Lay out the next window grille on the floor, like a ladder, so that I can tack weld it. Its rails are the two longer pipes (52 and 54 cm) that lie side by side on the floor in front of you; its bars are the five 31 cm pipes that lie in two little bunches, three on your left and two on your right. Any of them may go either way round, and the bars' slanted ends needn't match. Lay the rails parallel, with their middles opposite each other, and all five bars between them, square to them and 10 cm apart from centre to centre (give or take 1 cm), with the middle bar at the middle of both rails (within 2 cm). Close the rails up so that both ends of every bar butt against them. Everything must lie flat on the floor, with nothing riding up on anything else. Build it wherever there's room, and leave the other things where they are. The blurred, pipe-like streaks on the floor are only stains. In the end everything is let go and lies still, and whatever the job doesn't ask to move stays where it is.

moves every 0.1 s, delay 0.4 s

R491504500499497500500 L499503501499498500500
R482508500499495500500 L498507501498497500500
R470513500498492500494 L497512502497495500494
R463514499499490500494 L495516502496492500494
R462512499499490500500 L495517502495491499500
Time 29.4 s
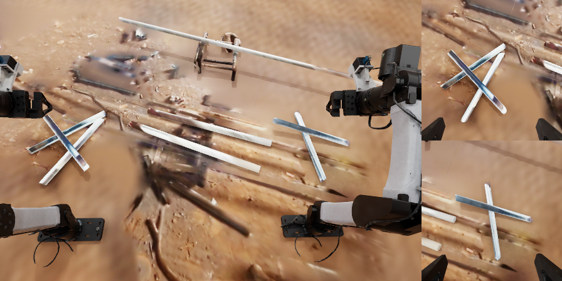C561 R598641359499588548600499503095 L378640352501587549600499500095

R463512500500491500495 L495518503495490499494
R462513501500491500495 L494519504495490499494
R461515501499491500500 L494522504494489499500
R473509501500494500500 L495516503495491500500
R473509502500494500495 L495516503495491500494
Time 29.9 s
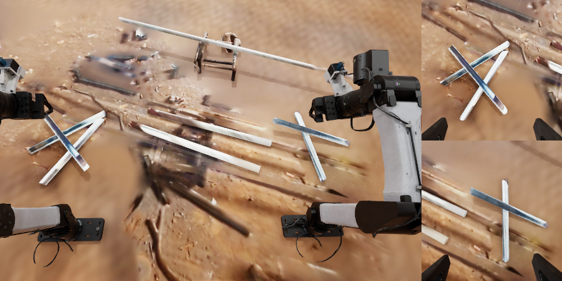C561 R585648359493590543598499518088 L377644353498589546600499506088

R470513502499493500495 L494517502495490499494
R461518502498491499500 L494521502494488499500
R471515502498494499500 L495518501495491499500
R472514503498494499495 L495518501495490499493
R469514503498493499495 L495518501495490499493
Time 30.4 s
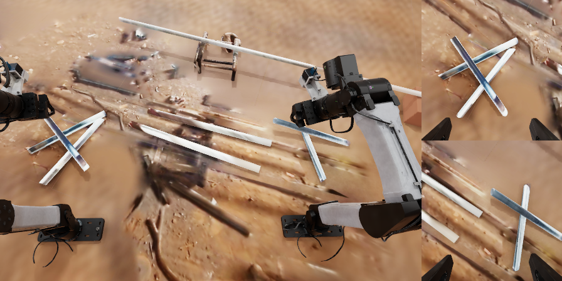C561 R572653359487590541595499532082 L375650354494592540599499516080

R461518502498490499500 L494521502494489499500
R470515502498493499500 L495518501495491499500
R471515502498493499495 L495518501495490499494
R468515502498493500495 L495518500495490499494
R460518501498490499500 L494521501494489499500
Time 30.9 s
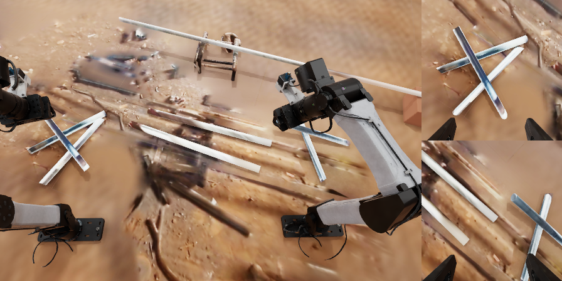C561 R556659359482592536588499547076 L373657356492594533596499528072

R469514501498493500500 L495518500494491499500
R469513502499492500495 L495518500494490499494
R466512502499492500495 L494519499494489499494
R458515501498489499500 L493522499493488498500
R466510502499491500500 L494519498494490499500
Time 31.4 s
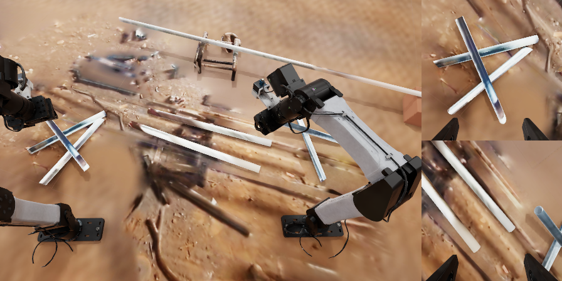C561 R544665360480593531582499557072 L372663357491596528593499536067

R467507503500491501495 L495519498494490498494
R464506503500490501495 L494519497494490498494
R455510502499487500500 L493522498493488498500
R464509501499489500500 L493519496494490498500
R466511499498489500495 L493518496494490498494
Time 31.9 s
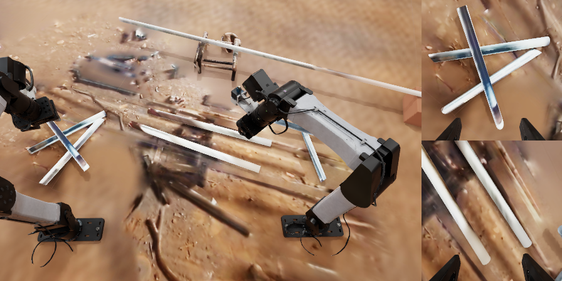C561 R532673360479595525576499565067 L371669359490597521589499545060

R464510499499489500495 L493517496494490498494
R456512500499487500500 L493520497494489498500
R465511498498489500500 L495517496494491498500
R466511498498489500495 L495518495494491498500
R464511498498488499495 L495518495494491498500
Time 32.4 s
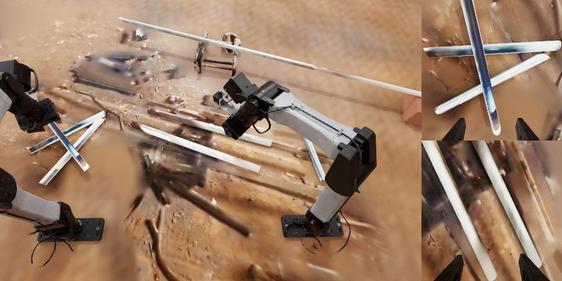C561 R519677361478595522567499574060 L369675360491598516585499553052

R456513497498486499500 L494522495494490497500
R468513494497489498500 L495518494494492498500
R472516493496489497500 L496519494495492497493
R471515494496488497500 L497521495495492497493
R468515495496488498500 L498522494495493497500
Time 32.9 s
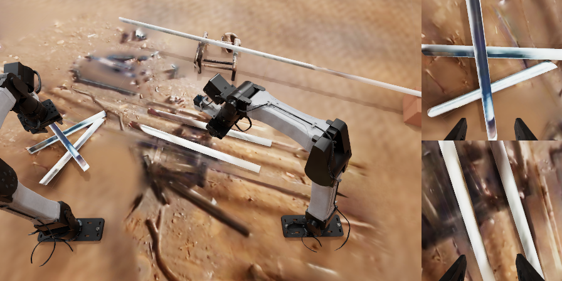C561 R504682363475595519556498583054 L368680361492599513580499561050

R471521491496488497494 L498523494495494497500
R478523490496490496494 L499521495496495498500
R482522491496492497500 L499518495496495498500
R489516493496494498500 L499514495496496498500
R493515493497495498500 L500513494497497498500
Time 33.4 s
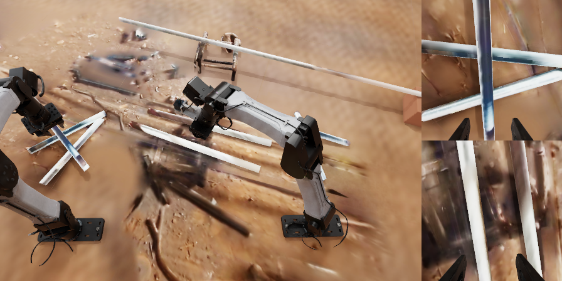C561 R489688364474595514544498590052 L366688362493599508575500566044

R495513494497496499500 L500512493497497499500
R495514494497497499500 L500512492496497499500
R495516494497497499500 L500510493496497499500
R495517493497497499500 L500509493496498499500
R497519492497497498500 L500511491496498499500
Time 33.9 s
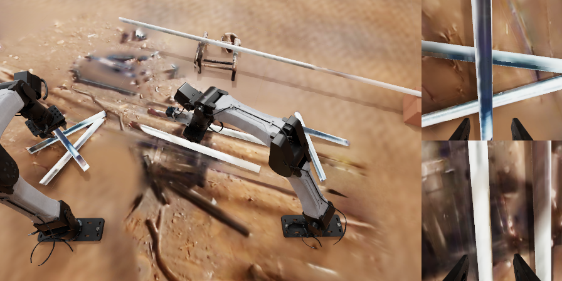C561 R486694364476596511538499592049 L366692362494599508574499567044

R498520492497498498500 L500512491496498499500
R498521492497498498500 L500511491496498499500
R499518493497498498500 L500509492496498499500
R498515493497498498500 L500507492496498499500
R498512494497498498500 L500507491496498499500
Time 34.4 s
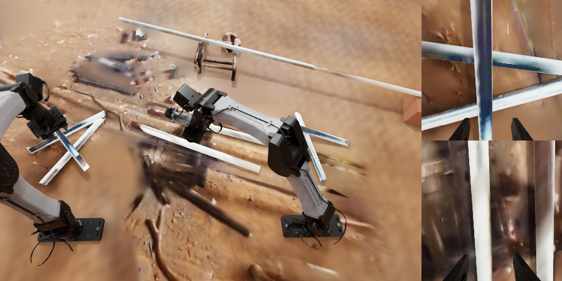C561 R484696364475596512538499593049 L366694362494599508573499568044

R499511493497498498500 L500507491495498498500
R499511493497498498500 L500507491495498498500
R499510493497498498500 L500506491495498498500
R499510493497498498500 L500505491496498499500
R499510493497498498500 L501504491496498499500
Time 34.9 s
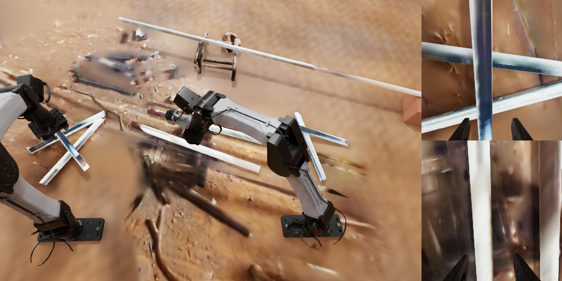C561 R484699364475596511537499593049 L366695363493599509573499568044

R499510493497498498500 L501504491496498499500
R499510493497498498500 L501504491496498499500
R500508493497498499500 L501504491496498499500
R500504495 L501504491496498499500
R501500497 L500504491496498499500
R501500498 L500503492496499499500
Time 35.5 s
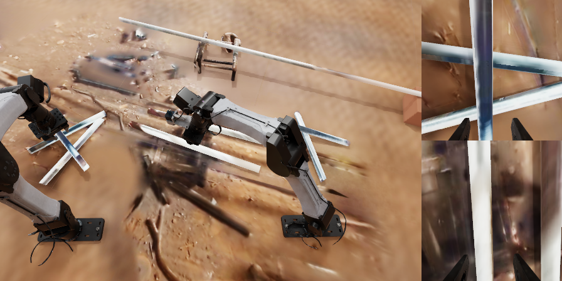C561 R484700363476596510537499593049 L366695363494599509573499568044

R502500498 L500502494497499499500
R502500498 L500502495
R502500499 L500502496
R502500499 L500502496
R502500499 L500502496
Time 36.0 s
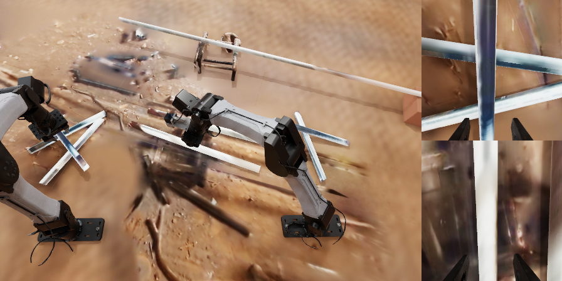C561 R484701362476597509536500593049 L366696361494600507573500569044

R502500499 L500502496
R502500499 L500502497
R502500499 L500502498
R502500499
R502500499
R502500499
R502500499
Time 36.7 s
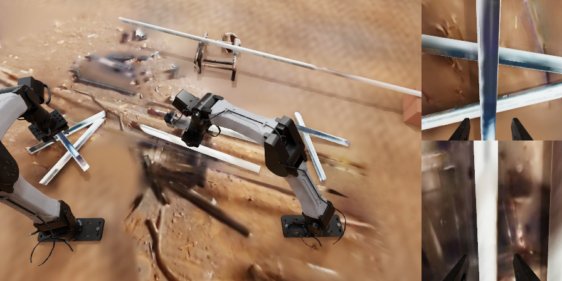C561 R484701362476597509536500593049 L366696361494600505572500569044

R502508497 L500507498
R502515495499500499500 L500514497
R501512496 L500513499
R496508499 L499512503
R494507501 L498511507503501501500
R495510500 L498512507503501501500
R496510500 L498511506503501501500
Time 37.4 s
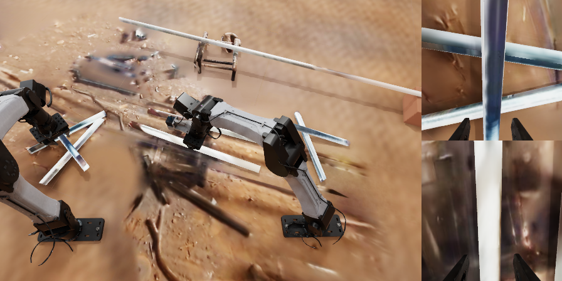C561 R485705361478597507535502594049 L366699358495600502572502569044

R496508501 L498508507503501501500
R495508501 L498506507503501501500
R496509501 L498507507503501501500
R496510501 L499508506503501501500
R497509500 L499507505
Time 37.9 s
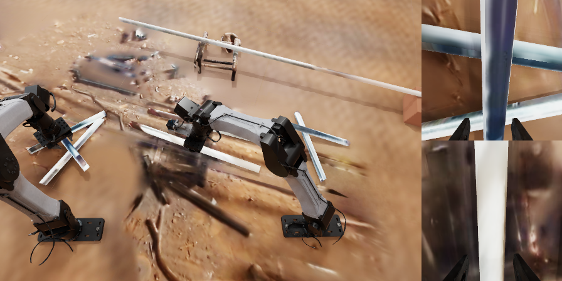C561 R485709360478597507535502594049 L367704358495600502572502569044

R497507500 L498503506503501501500
R498505500 L498501506
R497503500 L499500506
R498503500 L499500505
R498503500 L499499504
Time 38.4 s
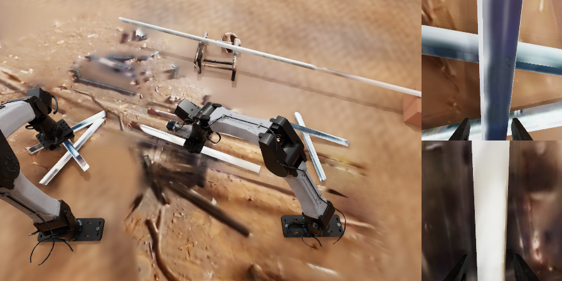C561 R485711361477597507535501594049 L367707358495600503572502570044

R498503500 L499499504
R498503500 L499499504
R498503500 L499499504
R498503499 L499499504
R498502500 L499499504
L499499504
L500500503
hold
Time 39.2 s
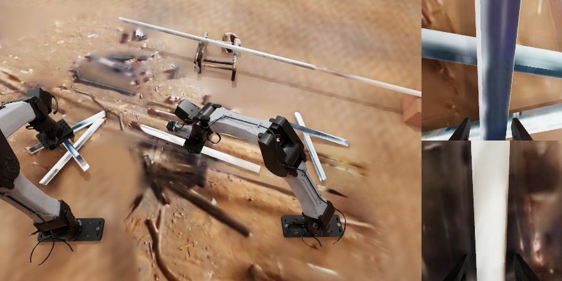C561 R485712361477597508535501594049 L366707358495600503572501570044

hold
hold
hold
hold
hold
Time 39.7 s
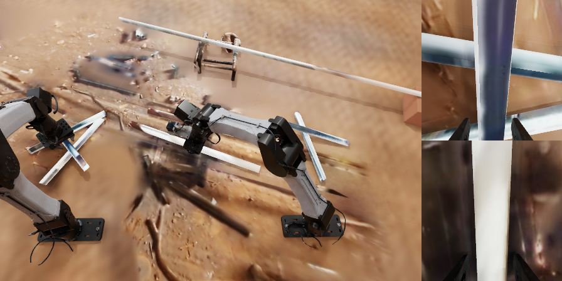C561 R484712361477597507535501594049 L366707359495600505572501570044

R499499500501500500460 L500499500500500500460
R499499500501500500460 L500499500500500500460
R500499500501500500471 L500499500500500500479
R500499500500500500476 L500499500500500500479
R500499500500500500475 L500499500500500500479
R500499500500500500475
R500493500 L500490500
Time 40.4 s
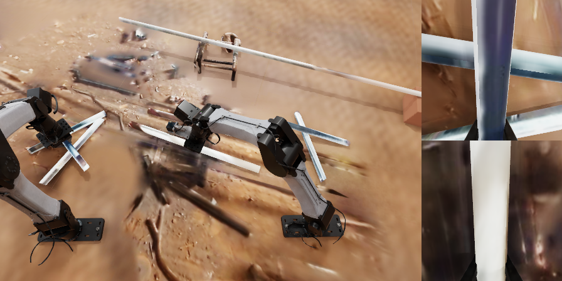C561 R484712361477597508535501594026 L366707359495600505572501570022

R500486500 L500480500
R499472499 L501458500
R499458498 L501437502
R497456488 L511434504503505501490
R496459477502499501490 L523440500503510501490
R498462469 L532452493501513500490
R498462464503499502490 L540468491500516500490
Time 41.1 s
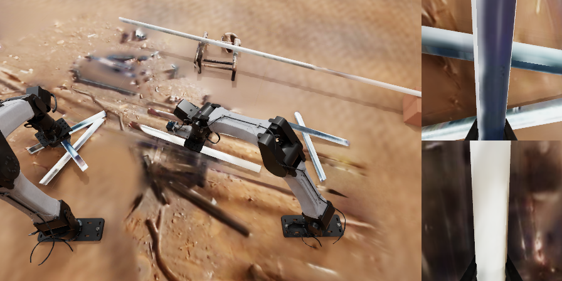C561 R484709360478597506535502594026 L366702359495600501572502570022

R499463464503500504490 L542477493501518500490
R500468470504501504490 L539481496503517500490
R498473471504501504490 L540486496503517500490
R495477470505501504490 L540489495503517500490
R494478473505501505490 L538492495503516500490
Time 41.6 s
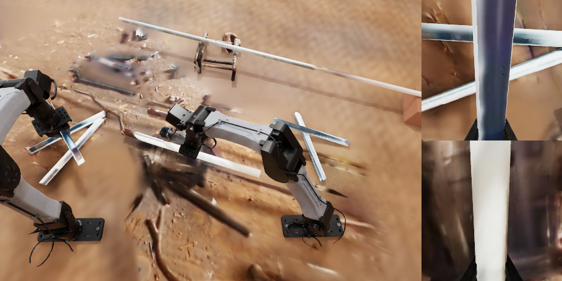C561 R482705349480598504532503595026 L376688359496600503581502559022

R493477471505501506490 L540492495503517500490
R492475471505502507490 L540491497504517500490
R493475474505502507490 L538491498504516500490
R492475473505502507490 L539491498504517499490
R492476472505502507490 L540492499504517499490
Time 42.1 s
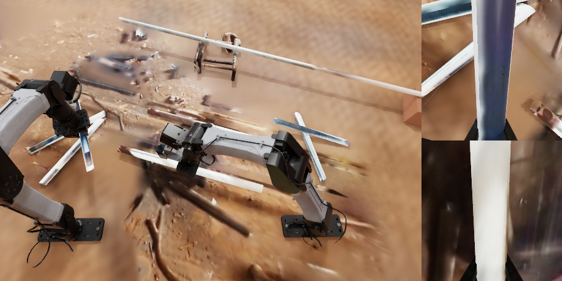C561 R481704333482598502530503595026 L392687357497600503592502538022

R493477475504502507490 L538492500504516499490
R493477475504502507490 L541493501504517499490
R492477476504502507490 L542493504504518499490
R493477480504502507490 L540493506504516498490
R493478478504502507490 L542494507504517498490
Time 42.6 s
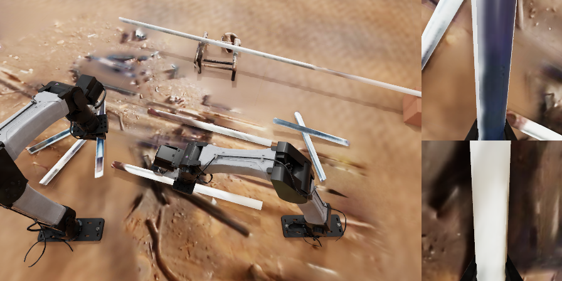C561 R479704318482598503528503596026 L408687354497600504599502516022

R494479478504502507490 L544494507504517498490
R494479485504502507490 L536494507504514498490
R494479487504502507490 L534497507504513497490
R494480491504502507490 L529499506504511497490
R494481493504502507490 L528500507504510497490
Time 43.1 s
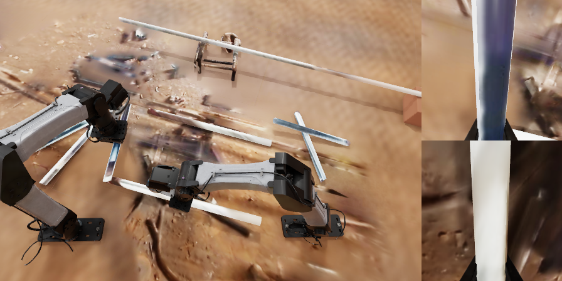C561 R477705305482598503527502596026 L423688352498600503600502493022

R494483494503502507490 L525502507505508497490
R495484497503502507490 L520502508505506497490
R495484500503502506490 L515502508505504497490
R495484501503501506490 L511504506503503498490
R494483502503501506490 L509505504502503498490
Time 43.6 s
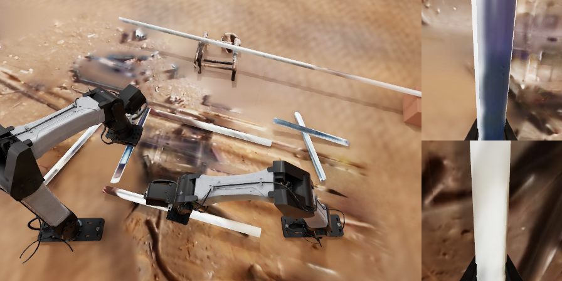C561 R476706297481598503527502596026 L434691351499600503597502477022

R494485503504501506490 L507506503502503499490
R495487504504501506490 L506507502502502499490
R496490505503501505490 L506507502502502499490
R497489506503501505490 L506505503
R496487506503501505490 L506502503
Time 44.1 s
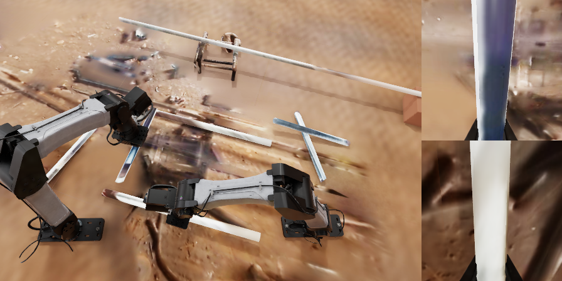C561 R475707295481598503527502596026 L437694352500600505596501473022

R495486506503501505490 L506500503502501498490
R495486506503501505490 L505499503
R496486506503501505490 L505498502
R496486506503501505490 L505498502
R496486506503501505490 L505498502
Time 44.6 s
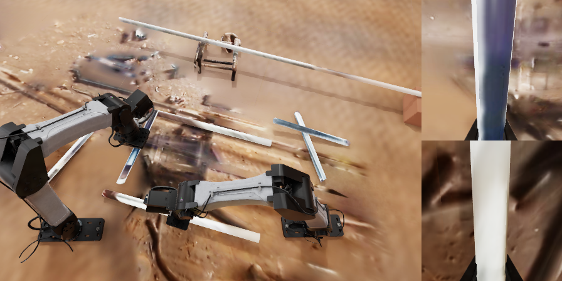C561 R475708294480598504527502596026 L438696352500600505596501473022

R496485506503501505490 L505498502
R496485506503501505490 L505498502
R497485506503501504490 L504498502
R497485506503501504490 L504498501
R497485505503501504490 L503498501
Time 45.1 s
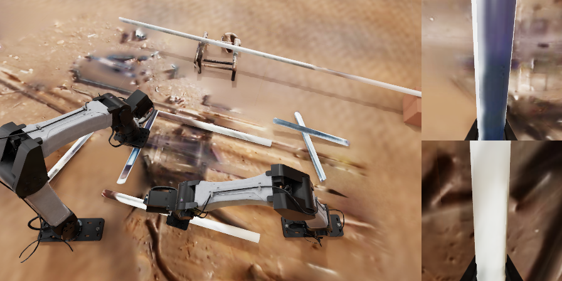C561 R475708294480598504527502596026 L438697352501600506596501473022

R497485505502501504490 L503498500
R497485505502500504490 L503498500
R497485505502500504490 L503498500
R497485505502500504490 L502498501
R497485505502500504490 L502498501
R497485505502500504490 L502498501
R497486504502500504490 L502498501
R497488503502500504490 L502498501
R498494502 L501498501
R500499502 L501498501
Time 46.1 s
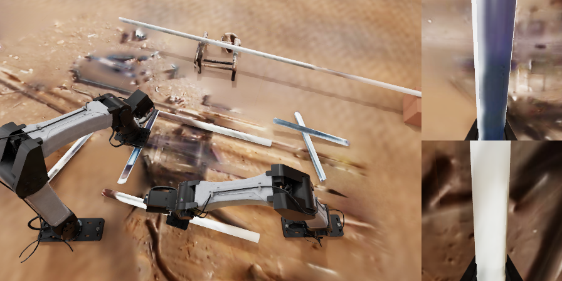C561 R475708295479598505528501596026 L438697352501600506596500472022

R500501502 L501498501
L501498501
L501498501
L501498501
L500498501
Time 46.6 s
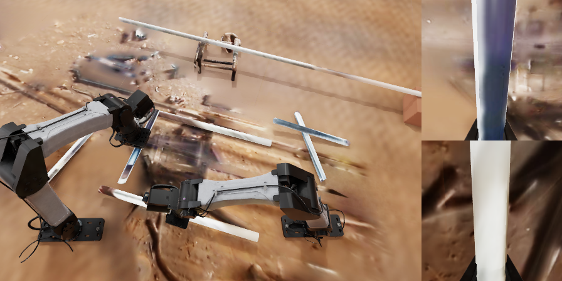C561 R474705295476597506528501596026 L439697352501600506596500472022

R500504502 L500506501
R501508502 L500514501
R502512502 L500524500501501500490
R501513502 L499530499
R499513501 L500530500
R498513501 L501528502
R498513501 L502523504
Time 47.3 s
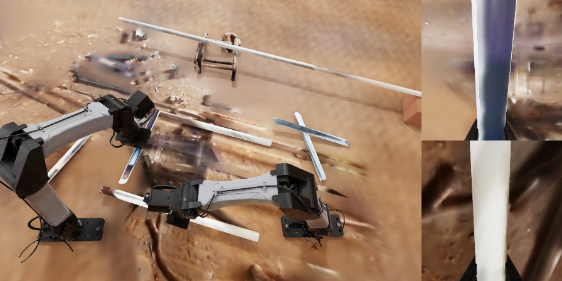C561 R475707296477597507528500596026 L439699352502600507596500472022

R498514501 L502521504
R499514501 L501518503
R499514501 L500516502
R500513501500501499521 L499511501501501501521
R500512501500501498521 L499507500501501501521
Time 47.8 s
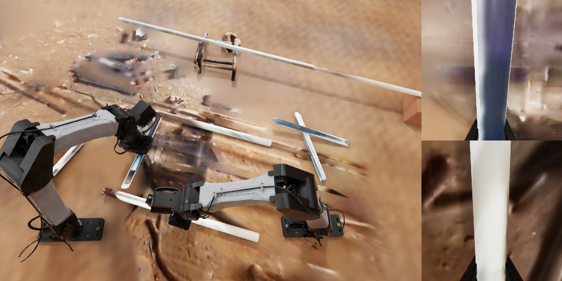C561 R475710296475597507527500596026 L438708351502600507596500471022

R501512501500501498519 L499505500501500501518
R504513501500500496500 L497505498
R505513500500500496500 L495505497
R506513500500500496500 L494505496
R506504500500500496500 L494501495
